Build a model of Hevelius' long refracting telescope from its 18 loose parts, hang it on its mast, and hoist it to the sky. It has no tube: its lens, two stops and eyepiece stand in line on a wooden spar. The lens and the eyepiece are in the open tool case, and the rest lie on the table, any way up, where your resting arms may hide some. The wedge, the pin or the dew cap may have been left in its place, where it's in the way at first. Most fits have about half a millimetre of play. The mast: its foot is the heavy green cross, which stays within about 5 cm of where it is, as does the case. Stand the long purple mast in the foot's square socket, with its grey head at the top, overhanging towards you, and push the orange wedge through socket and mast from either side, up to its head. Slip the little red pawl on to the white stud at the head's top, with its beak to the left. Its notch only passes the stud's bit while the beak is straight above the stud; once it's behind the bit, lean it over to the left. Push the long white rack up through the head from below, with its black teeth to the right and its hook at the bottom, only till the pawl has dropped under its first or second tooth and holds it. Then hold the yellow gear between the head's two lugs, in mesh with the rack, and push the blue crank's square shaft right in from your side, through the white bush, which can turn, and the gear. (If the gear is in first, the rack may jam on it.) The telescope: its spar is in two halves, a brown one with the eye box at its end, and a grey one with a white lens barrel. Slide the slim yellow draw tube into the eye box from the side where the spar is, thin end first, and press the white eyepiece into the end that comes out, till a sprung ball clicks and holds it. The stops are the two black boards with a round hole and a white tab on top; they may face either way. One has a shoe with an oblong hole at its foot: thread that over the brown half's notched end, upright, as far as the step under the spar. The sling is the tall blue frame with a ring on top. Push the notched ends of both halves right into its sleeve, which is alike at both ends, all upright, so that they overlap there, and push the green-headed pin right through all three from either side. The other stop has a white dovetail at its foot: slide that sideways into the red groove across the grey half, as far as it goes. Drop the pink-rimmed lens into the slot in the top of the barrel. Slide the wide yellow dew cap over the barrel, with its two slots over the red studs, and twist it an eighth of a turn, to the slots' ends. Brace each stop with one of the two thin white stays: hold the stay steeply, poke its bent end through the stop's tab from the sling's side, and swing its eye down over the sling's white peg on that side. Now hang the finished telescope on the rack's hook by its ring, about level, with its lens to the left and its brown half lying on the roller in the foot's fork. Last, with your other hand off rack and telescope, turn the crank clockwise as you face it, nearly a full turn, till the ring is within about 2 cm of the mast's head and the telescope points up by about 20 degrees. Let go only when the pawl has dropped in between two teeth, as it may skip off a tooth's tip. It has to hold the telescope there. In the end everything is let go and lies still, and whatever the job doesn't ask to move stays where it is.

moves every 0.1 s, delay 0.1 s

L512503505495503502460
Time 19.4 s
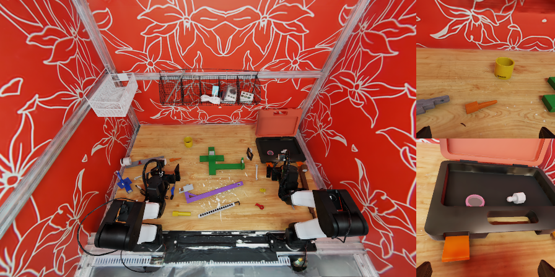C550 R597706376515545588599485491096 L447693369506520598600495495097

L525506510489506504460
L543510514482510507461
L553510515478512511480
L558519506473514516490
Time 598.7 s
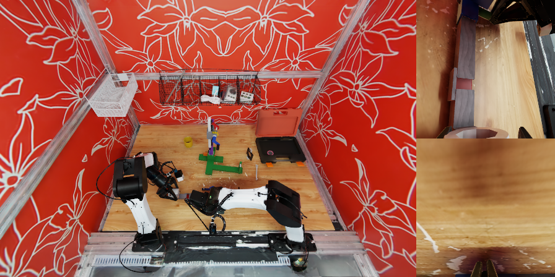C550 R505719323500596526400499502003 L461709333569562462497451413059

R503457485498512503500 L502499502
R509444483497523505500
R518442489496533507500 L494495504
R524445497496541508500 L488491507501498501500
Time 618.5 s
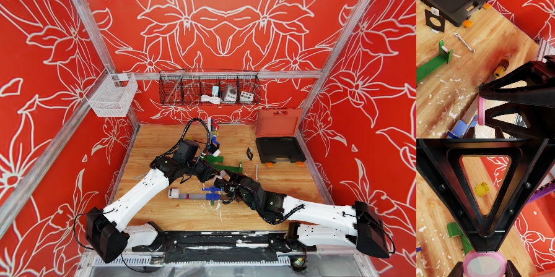C550 R516669343446533577542431559037 L511664340578561517547462420019

L508507504
L508506504
L507506504
L504504504
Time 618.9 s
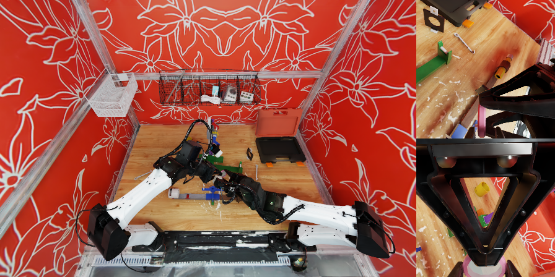C550 R516669343446533577542431559037 L513666341578561517547462420019

L502503503
L501502502
L501502502
L501502502
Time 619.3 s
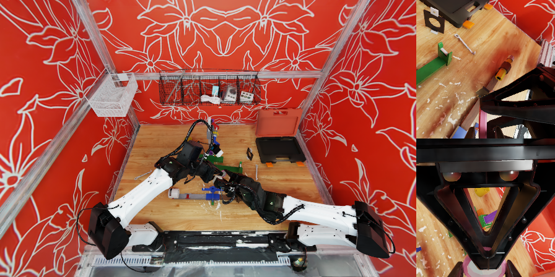C550 R516669343446533577542431559037 L513666341578560518547462421019

L501502501
L500502501
hold
hold
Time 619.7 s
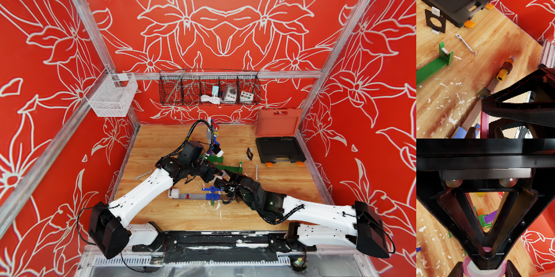C550 R516669343446533577542431559037 L514666342577561518548462421019

L500500500500500500481
L500500500500500500481
L500500500500500500494
L500500500500500500494
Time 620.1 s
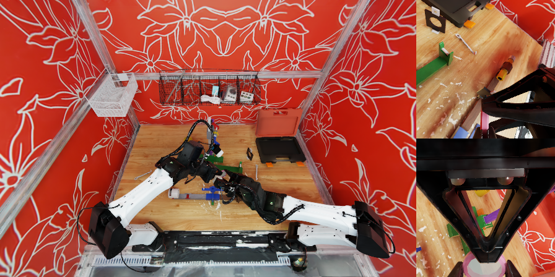C550 R516669343446533577542431559037 L514666342577561518548462421006

L500500500500500500494
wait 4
R500500500500500501514
R500500500500500501510
R500500500500500501508
hold
hold
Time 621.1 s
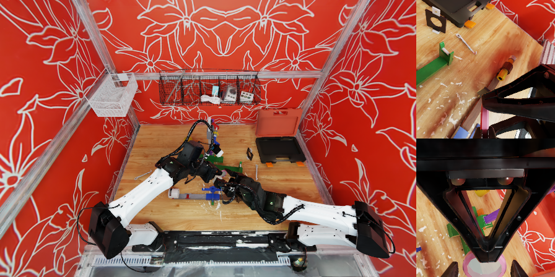C550 R516669343446533577542431559046 L514666342577561518548462421006

hold
hold
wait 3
R505496492
R510493484
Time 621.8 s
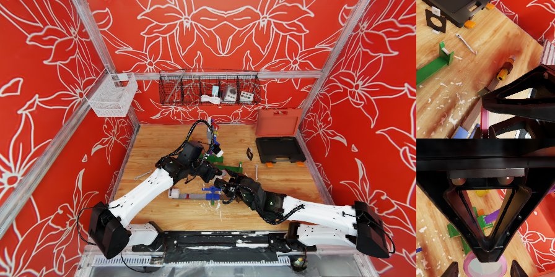C550 R516669343446533577542431559046 L514666342577561518548462421006

R515490480
R518492481
R518498486499502496500
R516505489498503494500
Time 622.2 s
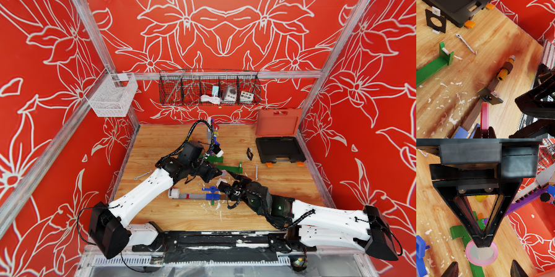C550 R519664336442529576544433559046 L514666342577561518548462421006

R512508493498503494500
R511507494499503494500
R511504495500502495500
R512502494500502496500
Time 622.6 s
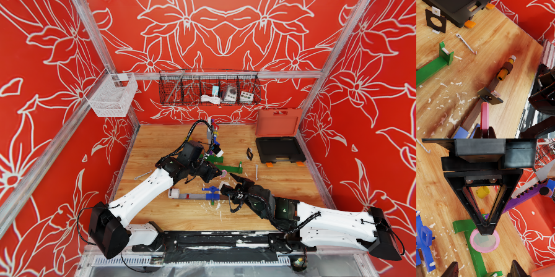C550 R521664334443532576543432560046 L514666342577561518548462421006

R512501494500502497500
R512502493500502497500
R510504495499502496500
R508505498499502496500
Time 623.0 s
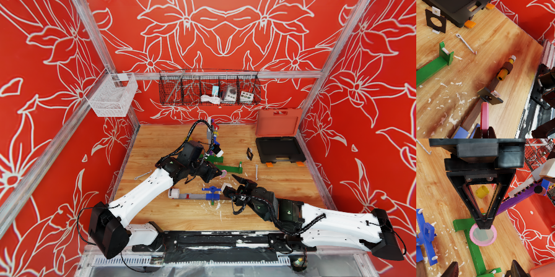C550 R523663332443531576543433560046 L514666342577561518548462421006

R507505500500502496500
R506504500500502496500
R505503500500502496500
R505503500500502496500
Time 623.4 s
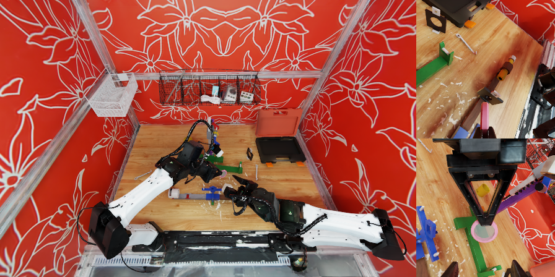C550 R524664332444532576543432560046 L514666342577561518548462421006

R504502500
R502499500
R501497500
R500496500
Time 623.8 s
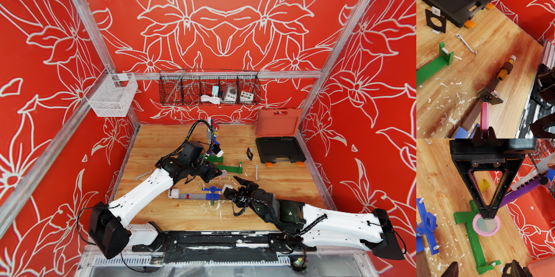C550 R525665332446534577541431559046 L514666342577561518548462421006

R499495501
R499495500
R499495500
R499496500
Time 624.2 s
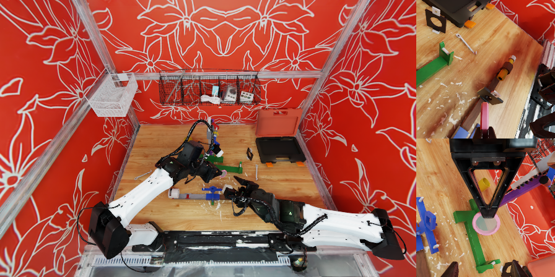C550 R525665332446534577541431559046 L514666342577561518548462421006

R499497500
hold
hold
hold
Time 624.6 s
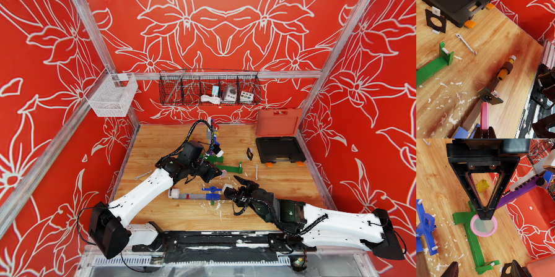C550 R525664332446534577542431559046 L514666342577561518548462421006

hold
R489502491497500506500 L485500500498494504494
R478503483493499511500 L471499500495487508494
R461506474486499520500 L449502498492478514494
R450507472481501527500 L433502497490470519494
R441508473476502534500 L422507496489466522494
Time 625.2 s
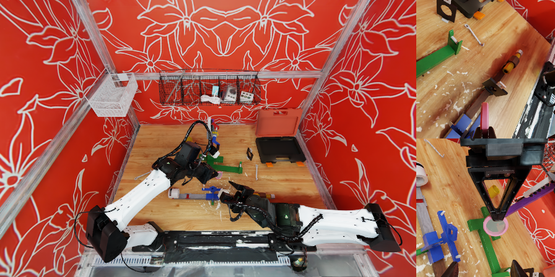C550 R515667323439535571546443568046 L504668341568569524562463430006

R437508475472503538500 L418512494487464524494
R436510479469503540500 L416521493486464526494
R434510479467501542500 L416525491486464527494
R436513483465500542500 L418528490487466526494
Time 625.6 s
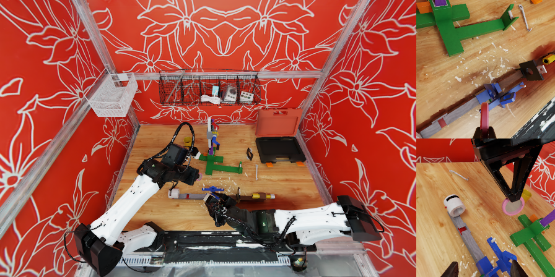C550 R496675316431535563560480577046 L482673340542585532587472459006

R437515486464499541500 L419530488488468526494
R440517489463497540500 L426535486488472524494
R442519491462495539500 L434537485488476522494
R447522494461494537500 L448534487491481518494
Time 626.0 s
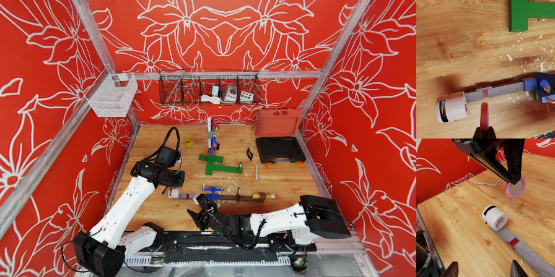C550 R478686311420531551559527576046 L463682337515594530599488488006

R452524500460494536500 L459529489494485515494
R460523505462493532500 L472517492497490511494
R466522507465492529500 L481506496500494507494
R475517509471492524500 L487498499502495505494
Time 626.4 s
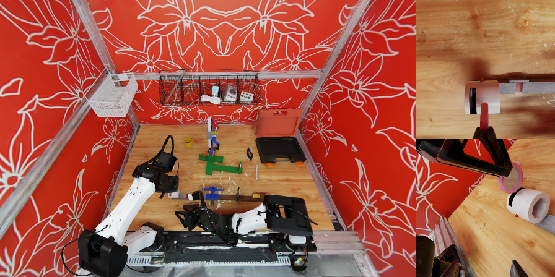C550 R465698313411525538545568559046 L455690335504597524600497497006

R480513510475492521500 L488497499501496504494
R489505506484494515500 L489498498500496504494
R494500502491495510500 L489499497500497504494
R498497498496496506500 L491499497500497504494
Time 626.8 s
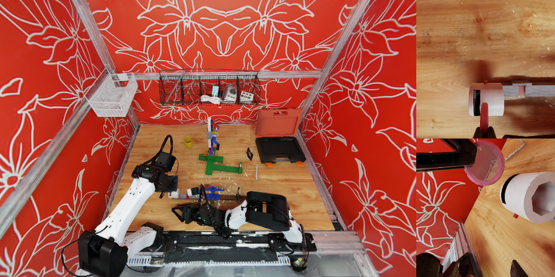C550 R460701316407519531531584544046 L454690336502597526600498499006

R499500498499497503500 L493499496499498503494
R501504500 L496500496
R501505501 L498501497
R501506502
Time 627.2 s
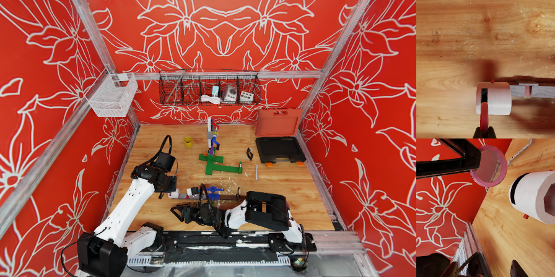C550 R460699315405516528527586543046 L452690335499597525600501501006

R502507502
R502506502
R502504501
R502503500
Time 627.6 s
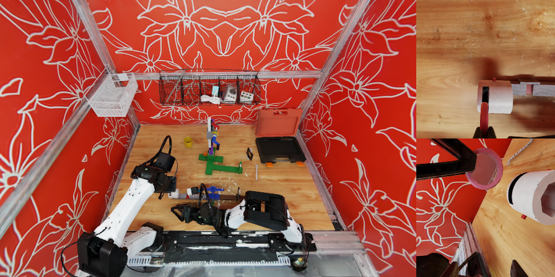C550 R460700316405516528527586543046 L452690334499597525600501501006

R502503500
R502503500
R502503500 L501502501
R502503500 L500504501
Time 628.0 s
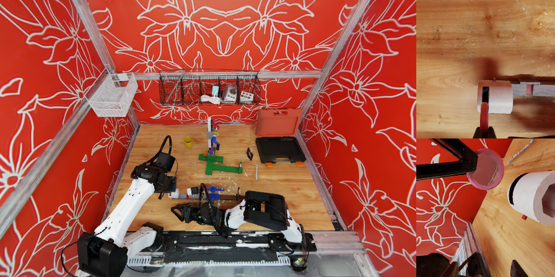C550 R460701316405516528527586544046 L452690334499597525600501501006

R501503500 L501506501501500500494
L502509501
L502510501502501500494
L502509502
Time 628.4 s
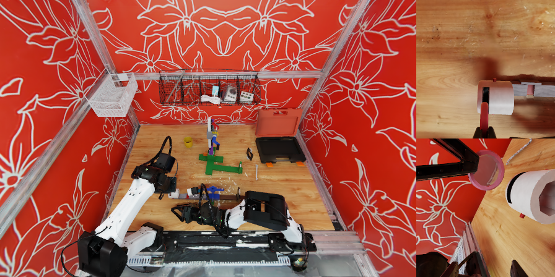C550 R460701315405516528528585544046 L452691334499597524600501501006

L501506503
L501503503
L501501503
L502501502
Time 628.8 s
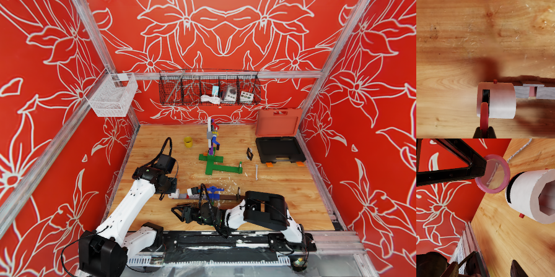C550 R460701315405516528528585544046 L452693334499597525600501501006

L502501501
L501501501
hold
hold
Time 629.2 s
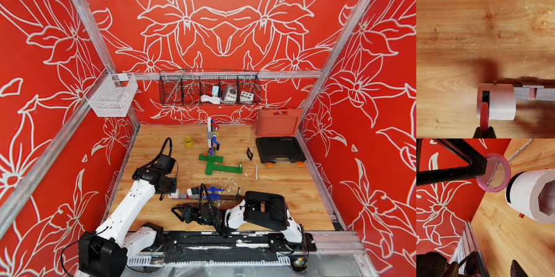C550 R460701315405516528528585544046 L452693335499597526600501501006

hold
hold
hold
hold
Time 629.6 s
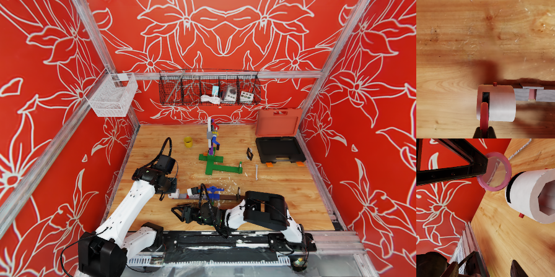C550 R460701315405516528528585544046 L452693335499596527600501502006

L500502499
L499503499
L500504499
L500504500
L500504500499501500494
L500505500
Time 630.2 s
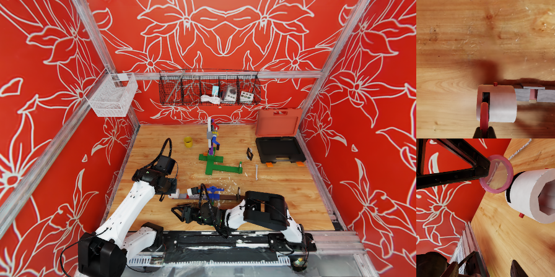C550 R460701315405516528528585544046 L452694335499596527600501501006

L500505499
L500505499
L500504499
L499504498
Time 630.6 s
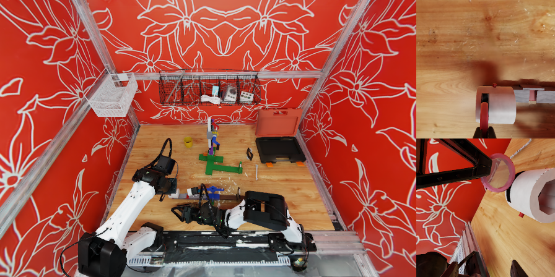C550 R460701315405516528528585544046 L452694335499596528600500501006

L499504498
L499504498
L500504498
L500501499
hold
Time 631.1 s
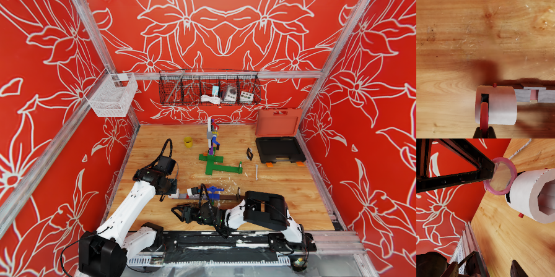C550 R460701315405516528528585544046 L452695335499597526600501500006

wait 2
L500503500
L500506500
L500506500
L500507501
L500507502
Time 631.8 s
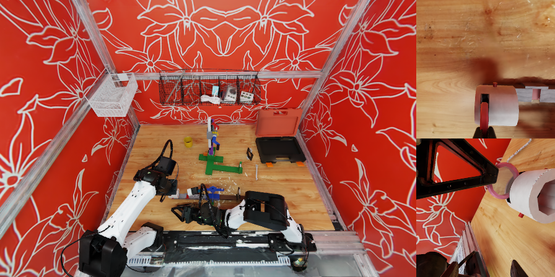C550 R460701315405516528528585544046 L452697334499597525600501500006

L500507503
L500507504
L500507504502500499494
L500505503
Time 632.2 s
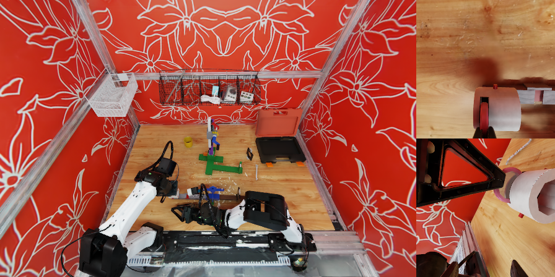C550 R460701315405516528528585544046 L452699334499597525600501499006

L500503503
L500500502
L500500502
hold
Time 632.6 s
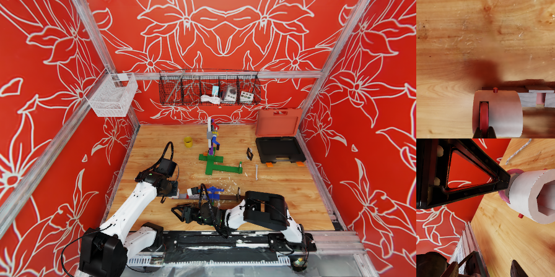C550 R460701315405516528528585544046 L452700334499597525600501499007

hold
hold
hold
hold
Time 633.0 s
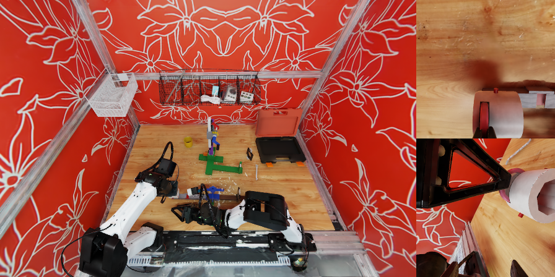C550 R460701315405516528528585544046 L452700335499597525600501499007

L500499501501500500514
L500499501501500500509
L500499501501500500506
hold
hold
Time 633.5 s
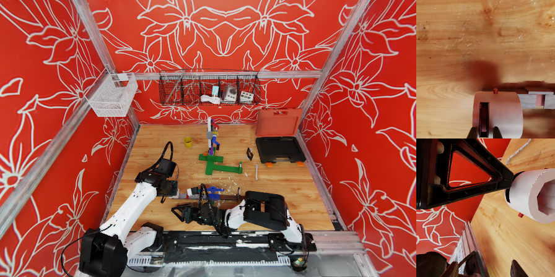C550 R460701315405516528528585544046 L452700335500597526600500499015

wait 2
L498488499501501500500
L497476498502502500500
L494469502505503500500
L492464507508504499500
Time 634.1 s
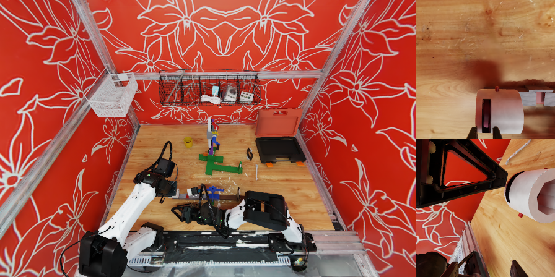C550 R460701315405516528528585544046 L451696335500596529600501499015

L494476505505504499500
L498487501502504500500
L502494499499504500500
L503494500
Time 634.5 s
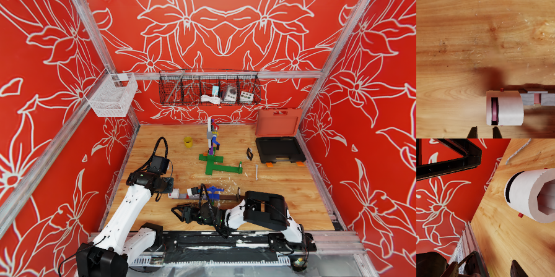C550 R460701315405516528528585544046 L449691336500594533600501497015

L503494501
L503494501
L502495501
L502497500
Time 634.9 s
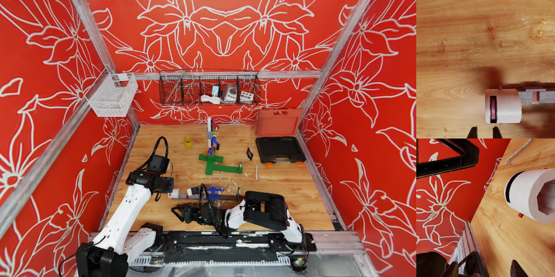C550 R460701315405516528528585544046 L450690337501594533600500495015

hold
hold
hold
hold
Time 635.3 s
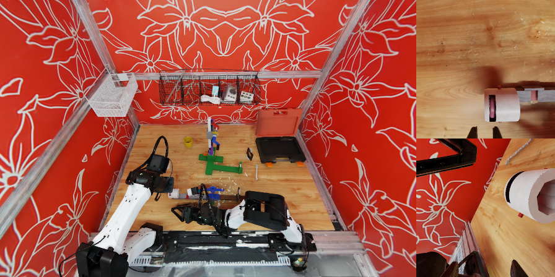C550 R460701315405516528528585544046 L450690336501595533600500495015

hold
R505488504501502499476
R510478508502503498476
R521462516504506495487
R531444524507508495500
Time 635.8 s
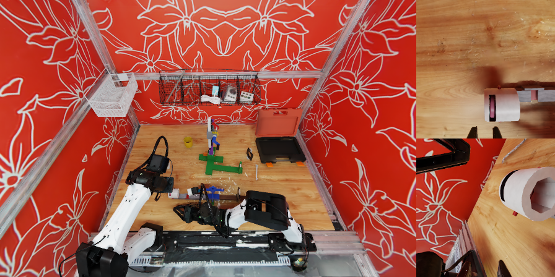C550 R462700317407521529532584543023 L450690336501594533600500495015

R539438531509510493500
R544446534509512489500
R549463534508512484500
R553475534508513480500
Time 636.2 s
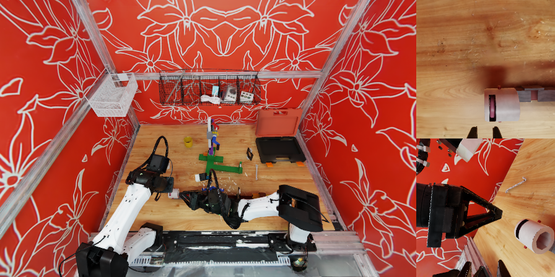C550 R473677328411519541539580546022 L450690336501594533600500495015

R550485531507511479500
R546488528506510481500
R541487525505509483500
R527488516504506488500
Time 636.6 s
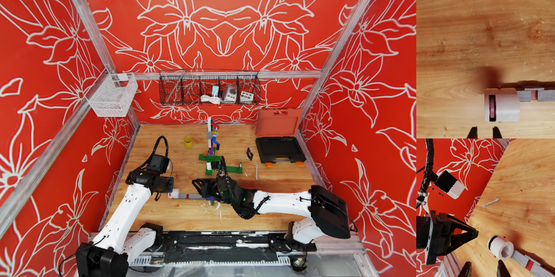C550 R487673338421532552557569545022 L450690336501594533600500495015

R527483517505506490500
R530481519505506490500
R538477525505508489500
R529476518505506493500
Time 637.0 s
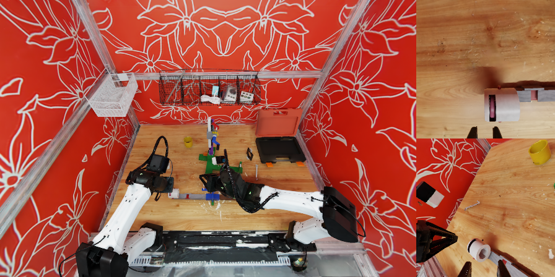C550 R495672345428540557567561542022 L450690336501594533600500495015

R529478517505505492500
R532484519505505490500
R538484525505507489500
R528483516505505492500
